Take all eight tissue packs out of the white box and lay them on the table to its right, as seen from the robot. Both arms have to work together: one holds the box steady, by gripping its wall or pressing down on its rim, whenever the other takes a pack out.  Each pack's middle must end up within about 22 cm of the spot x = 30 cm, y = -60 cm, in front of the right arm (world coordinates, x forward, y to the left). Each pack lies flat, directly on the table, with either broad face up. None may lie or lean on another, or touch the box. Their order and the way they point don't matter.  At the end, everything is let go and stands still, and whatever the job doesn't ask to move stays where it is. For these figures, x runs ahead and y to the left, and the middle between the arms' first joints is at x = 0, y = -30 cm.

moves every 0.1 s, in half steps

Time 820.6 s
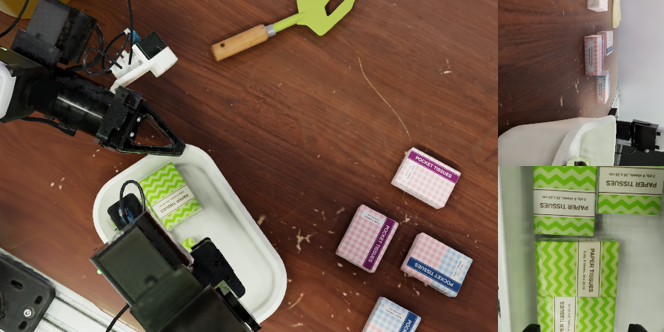C577 R481664255487597520581498559048 L479670295588533465527406480004

L494520504502496511500
L494520504502496511500
R493520508502502501474 L493520506502496511500
R484542515502502501474 L493520506502496511500
R477560521502502501487 L494520504502496511500
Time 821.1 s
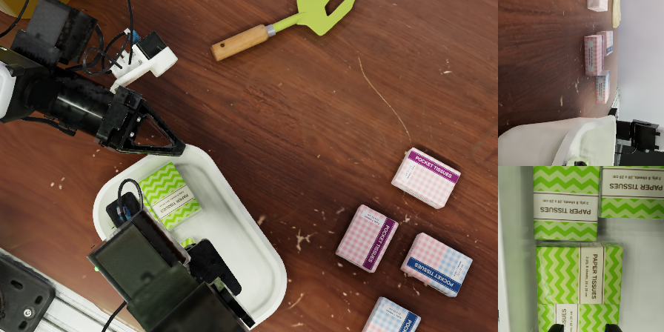C577 R480667256487597520581499559022 L479670295588533465527406480004

R476570523 L494520504502496511500
R483566517 L493520506502496511500
R491558512 L493520506502496511500
R495552509 L494520504502496511500
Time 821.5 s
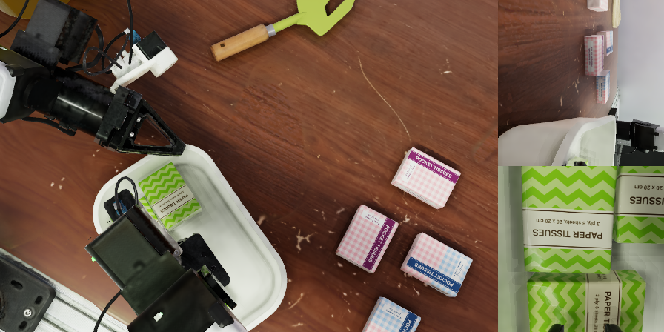C577 R477677258488597519581499559022 L479670295588533465527406480004

R496550509 L494520504502496511500
R497538507 L494520504502496511500
R500528504 L494520504502496511500
R516518508 L494520504502496511500
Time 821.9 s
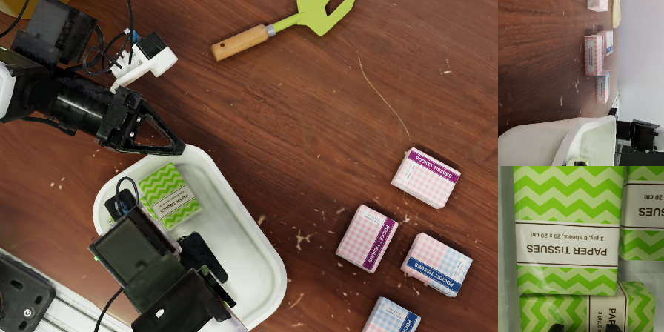C577 R476680259487597520581499558022 L479670295588533465527406480004

R533516510 L494520504502496511500
R545514511 L494520504502496511500
R555510514 L494520504502496511500
R552504509 L494520504502496511500
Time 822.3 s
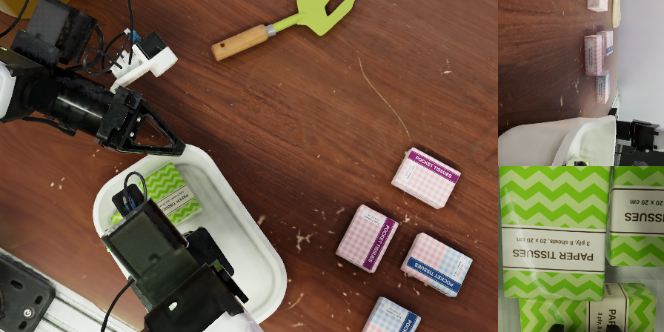C577 R478681261484596521581501558022 L479670295588533465527406480004

R544502504500502494500 L493520506502496511500
R534502496498500493500 L494520504502496511500
R529500492498500493500 L494520504502496511500
R529468492498500493500 L494520504502496511500
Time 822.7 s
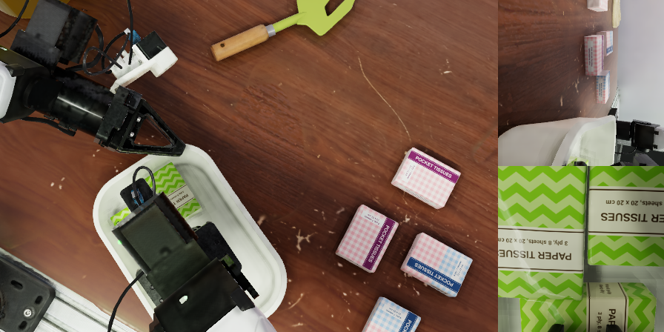C577 R480680262484597521581501558022 L479670295588533465527406480004

R530436490498500493500 L494520504502496511500
R530426488500500496540 L493520506502496511500
R530424490503500497540 L494520504502496511500
R530438488504500500540 L494520504502496511500
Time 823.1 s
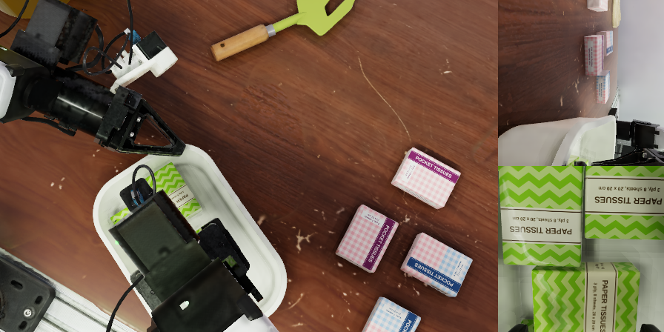C577 R482673260486597519581501558066 L479670295588533465527406480004

R530450488503500497523 L494520504502496511500
R528456489503500499513 L494520504502496511500
R527454491 L494520504502496511500
R520458497506500500500 L494520504502496511500
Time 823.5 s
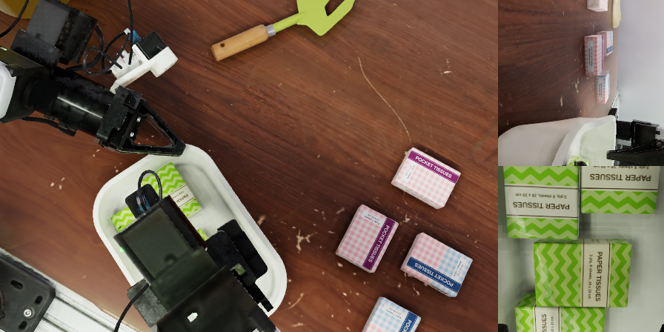C577 R484669257487598517581501558084 L479670295588533465527406480004

R516464502508500501500 L493520506502496511500
R513472505508500501500 L494520504502496511500
R511476506506500500500 L494520504502496511500
R511478506506500500500 L494520504502496511500
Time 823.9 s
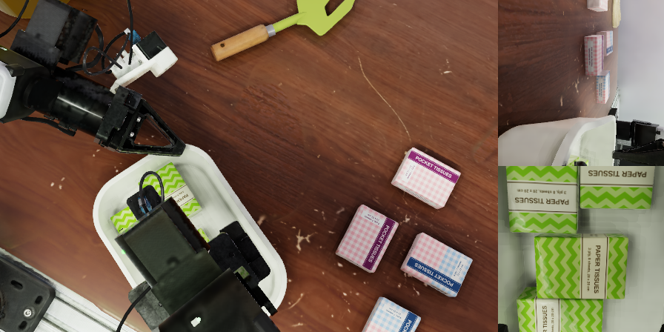C577 R485668257487598517581501558084 L479670295588533465527406480004

R511478506508500501500 L494520504502496511500
R510480508508500501500 L494520504502496511500
R508486507 L494520504502496511500
R505498504 L494520504502496511500
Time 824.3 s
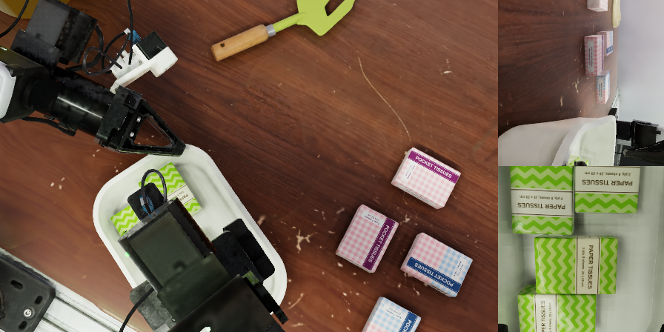C577 R485664258486597521581499558084 L479670295588533465527406480004

R504506501 L494520504502496511500
R503506499 L494520504502496511500
R501506498 L494520504502496511500
R501506498 L494520504502496511500
R501506498 L494520504502496511500
R501506498 L494520504502496511500
R501506498 L494520504502496511500
R501506498 L493520506502496511500
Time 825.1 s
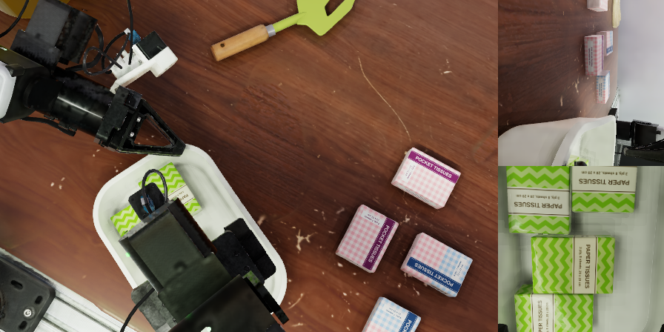C577 R486665258487597521581499558084 L479670295588533465527406480004

R500504500 L494520504502496511500
L494520504502496511500
L494520504502496511500
L494520504502496511500
R483524511 L494520504502496511500
R470548518499504502500 L494520504502496511500
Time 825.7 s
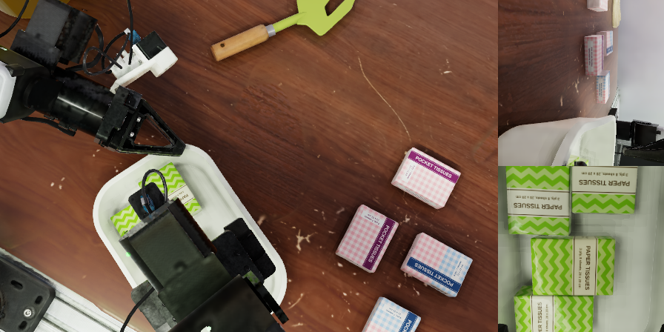C577 R485666258486597521581499558084 L479670295588533465527406480004

R470574518 L494520504502496511500
R477586515 L494520504502496511500
R485578505 L493520506502496511500
R485566505 L494520504502496511500
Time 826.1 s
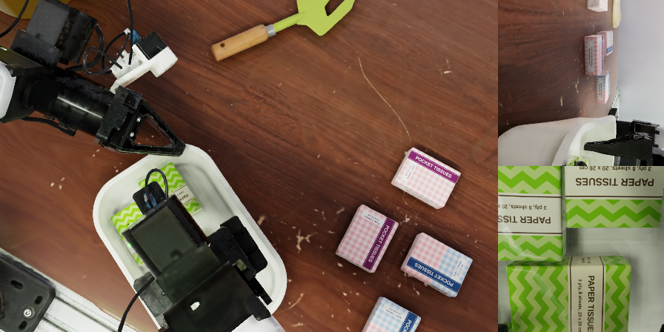C577 R484678260488597519582499557084 L479670295588533465527406480004

R485552505 L494520504502496511500
R485544505 L494520504502496511500
R489532502 L494520504502496511500
R489522500 L494520504502496511500
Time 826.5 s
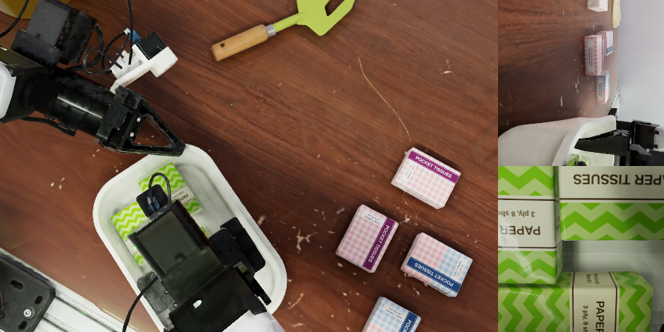C577 R484683261487597521582499557084 L479670295588533465527406480004

R490512498 L494520504502496511500
R491510496 L494520504502496511500
R499512497 L494520504502496511500
R504512500 L494520504502496511500
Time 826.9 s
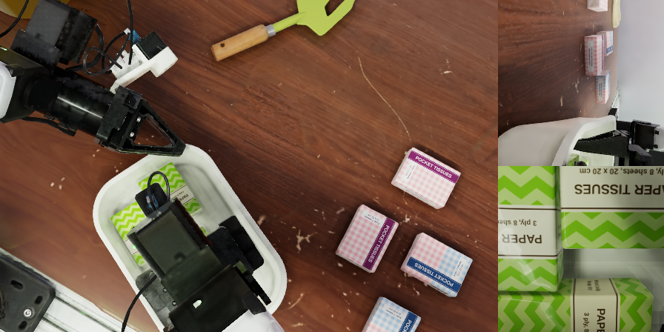C577 R483683261486597522583499557084 L479670295588533465527406480004

R504512500 L494520504502496511500
R504512500 L494520504502496511500
R503514499497500497466 L494520504502496511500
R501514496497500497466 L494520504502496511500
R501514496497500497482 L494520504502496511500
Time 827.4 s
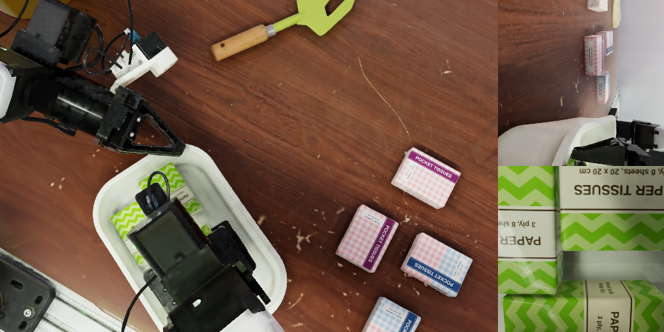C577 R483684261486597522583499556063 L479670295588533465527406480004

R503514497496500499488 L494520504502496511500
R504486500497500497488 L494520504502496511500
R504458500497500497488 L494520504502496511500
R511426487 L494520504502496511500
R516398480 L494520504502496511500
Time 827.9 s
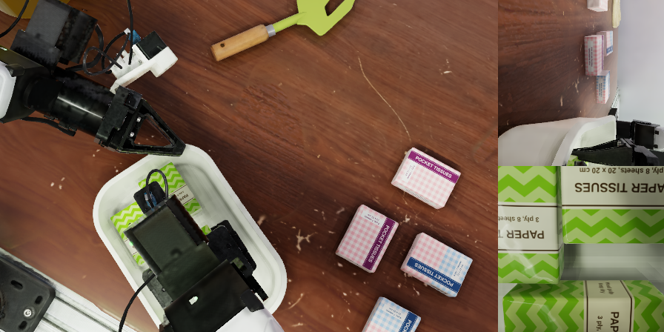C577 R483682261487597520582499557063 L479670295588533465527406480004

R528376466 L494520504502496511500
R538364457 L494520504502496511500
R530400464 L494520504502496511500
R523442474 L494520504502496511500
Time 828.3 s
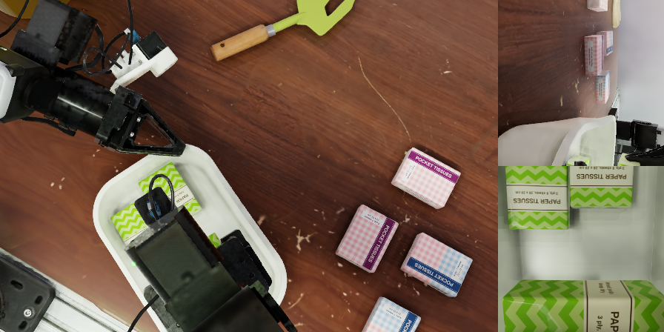C577 R487664257486596522583499556063 L479670295588533465527406480004

R514478486 L494520504502496511500
R510490491 L494520504502496511500
R506488496 L494520504502496511500
R503488499 L494520504502496511500
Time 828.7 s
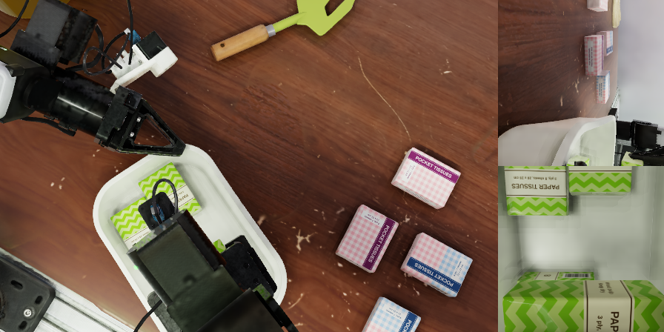C577 R488663255488597520583499556063 L479670295588533465527406480004

R502486501 L493520506502496511500
R499486502 L494520504502496511500
R499490502 L494520504502496511500
R499492502 L494520504502496511500
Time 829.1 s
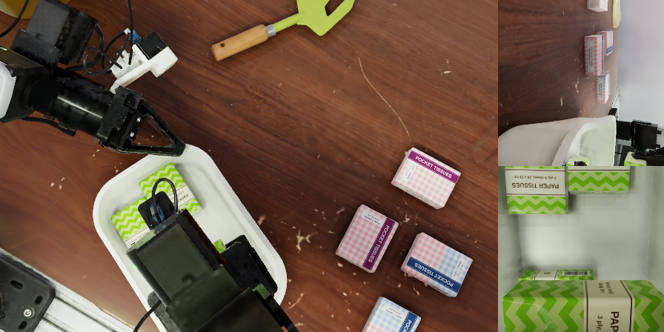C577 R488662255488597520583499556063 L479670295588533465527406480004

R499494502 L493520506502496511500
R499494502 L494520504502496511500
R499494502 L494520504502496511500
R499496502 L493520506502496511500
L494520504502496511500
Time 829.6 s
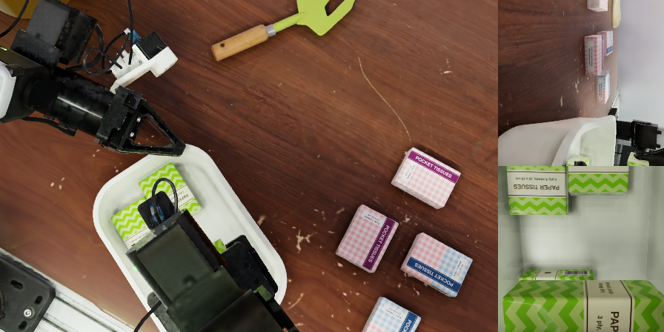C577 R488662255488597520583499556063 L479670295588533465527406480004

L494520504502496511500
L494520504502496511500
R524500492499494502490 L494520504502496511500
R551498483499490502490 L494520504502496511500
R575502471499486502490 L494520504502496511500
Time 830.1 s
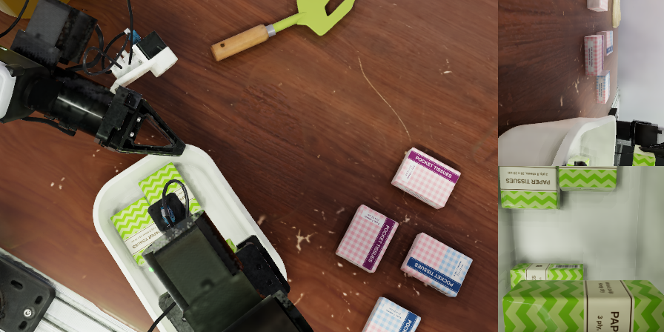C577 R493660254487597522582498557063 L479670295588533465527406480004

R582508463497482501490 L494520504502496511500
R578514459496478500490 L494520504502496511500
R573518459494476500490 L494520504502496511500
R574518457492474499490 L494520504502496511500
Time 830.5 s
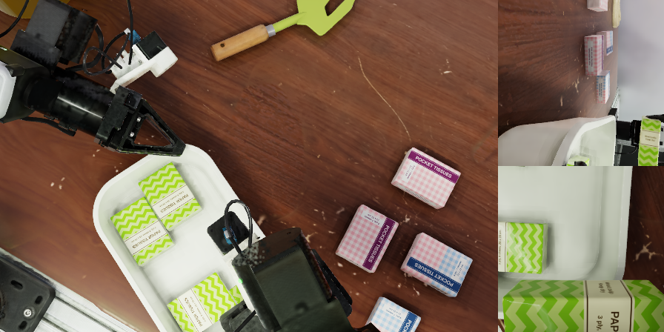C577 R508658251486596524578496562063 L479670295588533465527406480004

R573520453491474501490 L494520504502496511500
R574520451489472500490 L494520504502496511500
R573520448489472500490 L493520506502496511500
R571522448489470502490 L493520506502496511500
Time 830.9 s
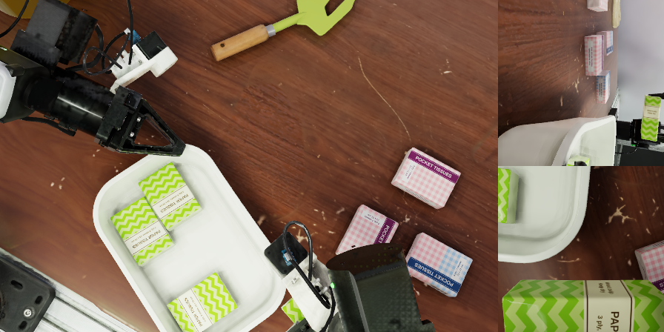C577 R520658247485596523574495567063 L479670295588533465527406480004

R570526445489470502490 L494520504502496511500
R568532444488470504490 L494520504502496511500
R564536445488468504490 L494520504502496511500
R558544447487468506490 L494520504502496511500
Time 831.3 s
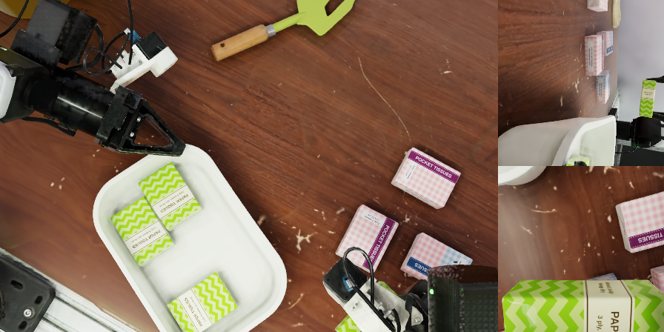C577 R537659242485597521568495573063 L479670295588533465527406480004

R556550448489468507490 L494520504502496511500
R551554449490468509490 L494520504502496511500
R551554451492468510490 L494520504502496511500
R549552454492468510490 L494520504502496511500
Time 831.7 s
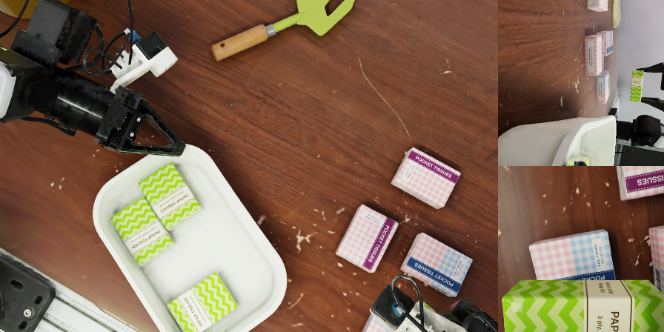C577 R550665236484597518562496578063 L479670295588533465527406480004

R548552458494468511490 L494520504502496511500
R541562460492470510490 L494520504502496511500
R536572462493470512490 L494520504502496511500
R517584472495474513490 L494520504502496511500
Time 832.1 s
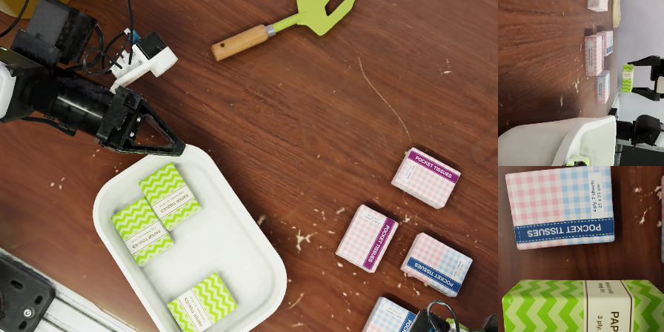C577 R561672232482597514555498583063 L479670295588533465527406480004

R503592480498480512490 L494520504502496511500
R489580489500484513490 L494520504502496511500
R483566494500490511490 L494520504502496511500
R483542500500494511490 L493520506502496511500
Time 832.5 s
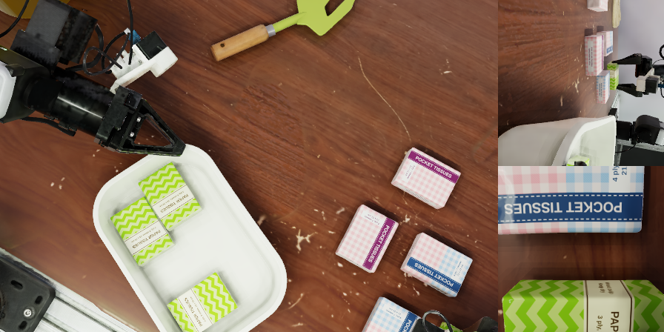C577 R563682231482597513549497587063 L479670295588533465527406480004

R481530495500498513490 L494520504502496511500
R478520490497498514522 L494520504502496511500
R475518486494498515522 L494520504502496511500
R473512481492498514515 L494520504502496511500
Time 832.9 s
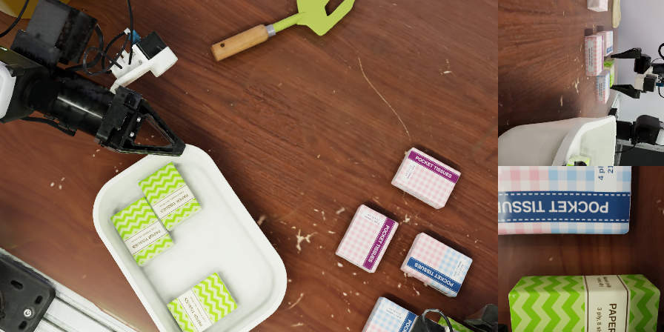C577 R563683232483597516548495587084 L479670295588533465527406480004

R473506481492500514500 L494520504502496511500
R474472479492498514500 L494520504502496511500
R474440479492498514500 L494520504502496511500
R450434490493486512500 L493520506502496511500
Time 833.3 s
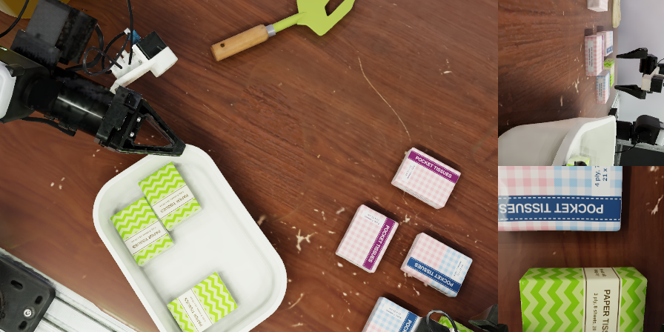C577 R564677233483597517548493588084 L479670295588533465527406480004

R424448493491478512500 L494520504502496511500
R395478488484468513500 L494520504502496511500
R391488489482468513500 L494520504502496511500
R400488494485472507500 L494520504502496511500
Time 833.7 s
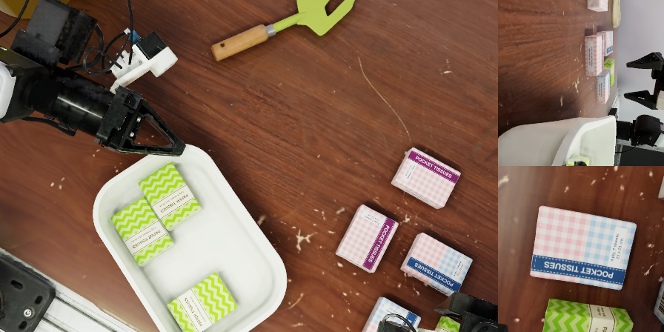C577 R550670236480597513529493596084 L479670295588533465527406480004

R408486500488474504500 L494520504502496511500
R412486501487476501500 L494520504502496511500
R415488500487476501500 L494520504502496511500
R416492501485476499500 L494520504502496511500
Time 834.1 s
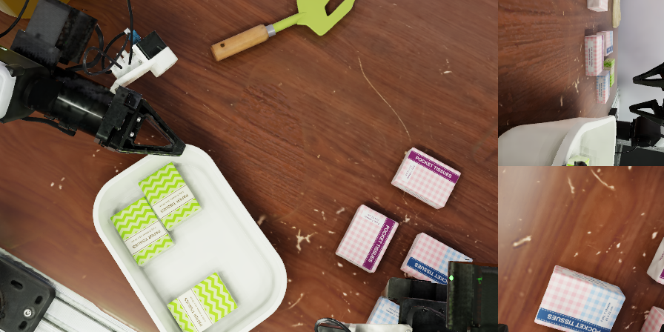C577 R536665240479597511510491599084 L479670295588533465527406480004

R419498499482474497500 L494520504502496511500
R419500499482474496500 L494520504502496511500
R420500502482474496500 L494520504502496511500
R420504502485472494500 L494520504502496511500
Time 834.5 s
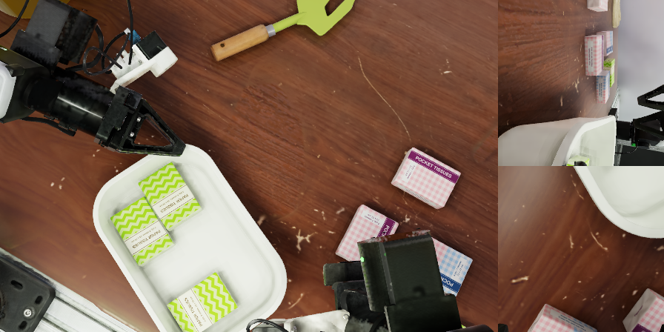C577 R522662244480598506491492599084 L479670295588533465527406480004

R422508503485472494500 L494520504502496511500
R423516501484470492477 L494520504502496511500
R423520501484470492477 L494520504502496511500
R423522501485468490488 L494520504502496511500
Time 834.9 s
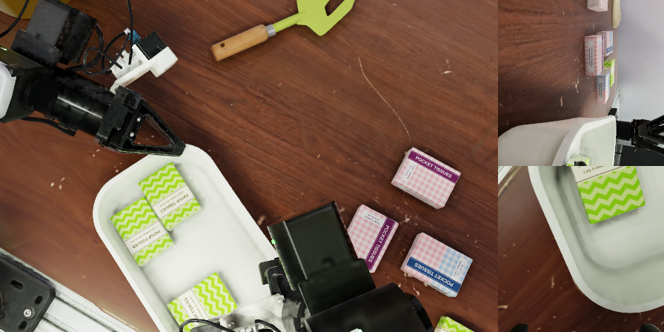C577 R509661248481598503475493597061 L479670295588533465527406480004

R423522501486466491500 L494520504502496511500
R429522501486468491500 L494520504502496511500
R441524497486470491500 L494520504502496511500
R453526493487474489500 L494520504502496511500
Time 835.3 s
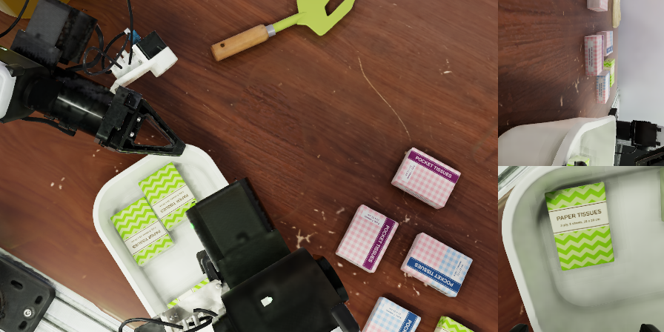C577 R495661253483599500458493590061 L479670295588533465527406480004

R475526486485482490500 L494520504502496511500
R480526484485486490500 L494520504502496511500
R485526484485488490500 L494520504502496511500
R482526485486486491500 L494520504502496511500
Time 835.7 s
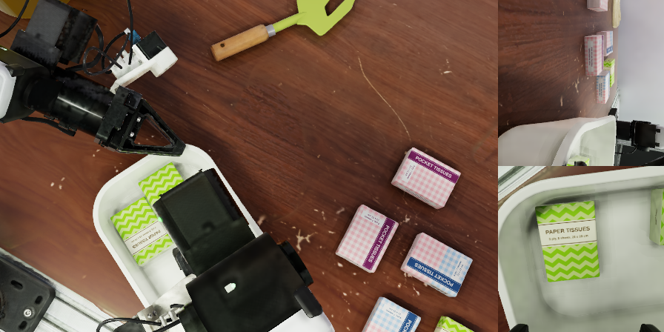C577 R490661254485599499451493587061 L479670295588533465527406480004

R483528483486486491500 L493520506502496511500
R486528482484488492500 L494522504502496511500
R487530482484490492500 L494520504502496511500
R487530482484490492500 L494520504502496511500
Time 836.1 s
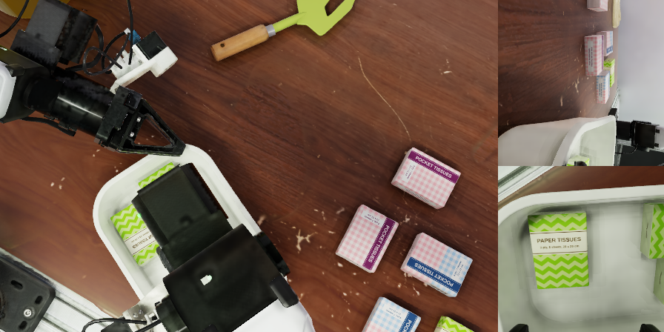C577 R487661255486599499447494585061 L479670295588533465527406480004

R488530481484490492500 L494520504502496511500
R493528480486492492500 L494520504502496511500
R498528478486494492500 L494520504502496511500
R502528477486496492500 L494520504502496511500
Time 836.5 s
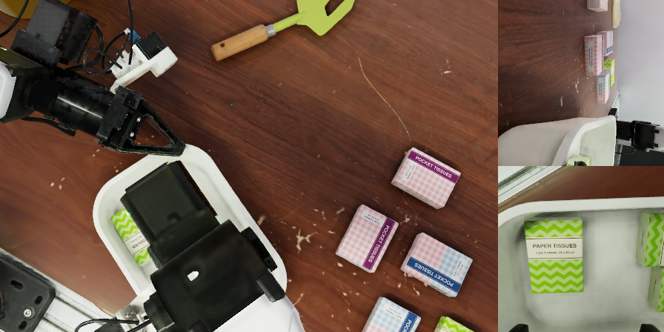C577 R485661256486599498445494583061 L479670295588533465527406480004

R504528478486496492500 L494520504502496511500
R504528478486496492500 L494520504502496511500
R504528478486496492500 L494520504502496511500
R503526482488498493500 L494520504502496511500
R501518485491498495500 L494520504502496511500
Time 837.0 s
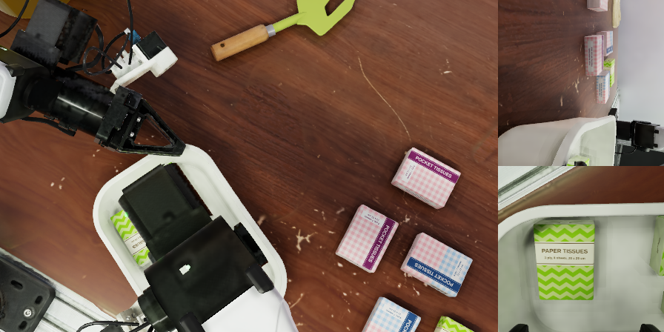C577 R485664254489599494443499582061 L479670295588533465527406480004

R502508490 L494520504502496511500
R500502494 L494520504502496511500
L494520504502496511500
L494520504502496511500
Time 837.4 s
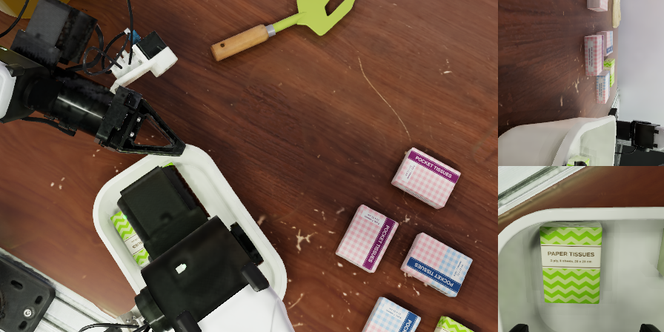C577 R486664253490599492443501582061 L479670295588533465527406480004

L493520506502496511500
L494520504502496511500
R497524490499502502500 L494520504502496511500
R496546483499504502500 L494520504502496511500
R494564483 L494520504502496511500
R488562491503506503500 L494520504502496511500
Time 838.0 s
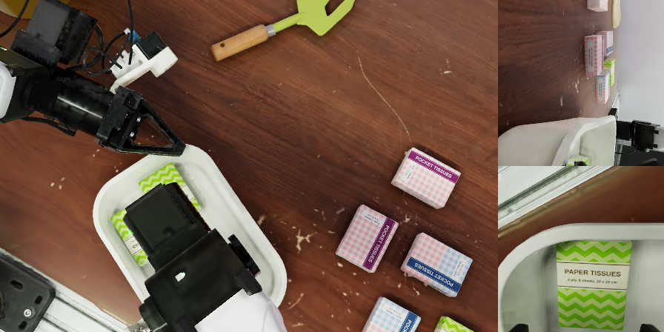C577 R487672249493599489443505582061 L479670295588533465527406480004

R481558506506506507500 L493520506502496511500
R479560509506506507500 L494520504502496511500
R481554510506506507500 L494520504502496511500
R484546509504506506500 L494520504502496511500
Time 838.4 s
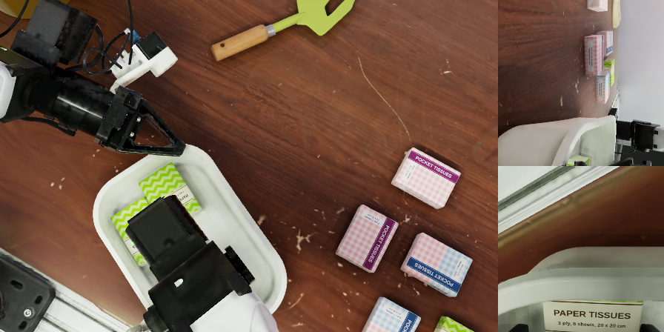C577 R485681249492599490444504583061 L479670295588533465527406480004

R486534508504504506500 L494520504502496511500
R490532505502504505500 L493520506502496511500
R493524502 L494520504502496511500
R494518498 L494520504502496511500
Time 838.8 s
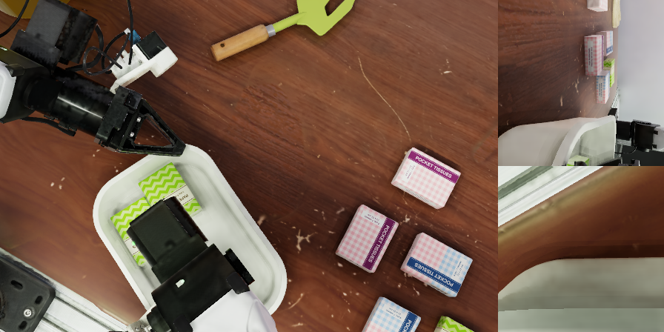C577 R484684250490599492444501583061 L479670295588533465527406480004

R497512497 L493520506502496511500
R498510495 L493520506502496511500
R496510499 L494520504502496511500
R492510504 L494520504502496511500
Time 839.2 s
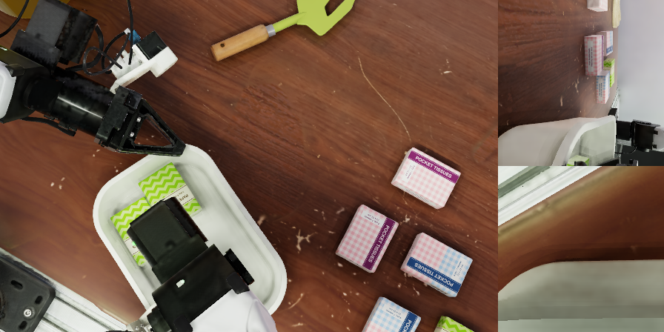C577 R484685250490599493444501583061 L479670295588533465527406480004

R494510504 L494520504502496511500
R495506502 L494520504502496511500
R495506502500502500468 L494520504502496511500
R495508502498502499468 L493520506502496511500
